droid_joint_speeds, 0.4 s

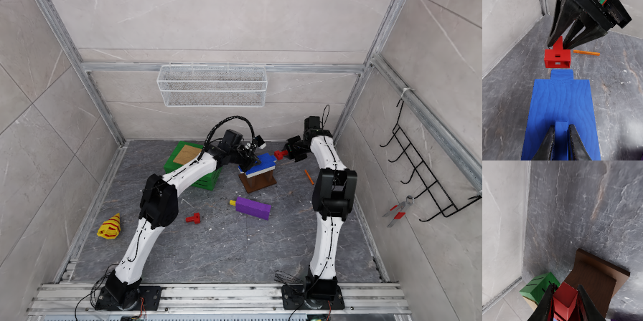R joints -3 128 115 -50 -26 63, 544 -268 133, 45 41 -79, -73 -35 -59, 20. L joints -36 140 127 -28 24 19, 482 -138 147, 31 -75 -58, -92 -39 1, 12. Camera -138 -54 877, 65 -1 -76, -1 -100 1

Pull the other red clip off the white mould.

[0.01, 0.00, 0.00, 0.00, 0.00, 0.00, 0.92, 0.00, 0.00, 0.00, 0.00, 0.00, 0.00, 0.94]
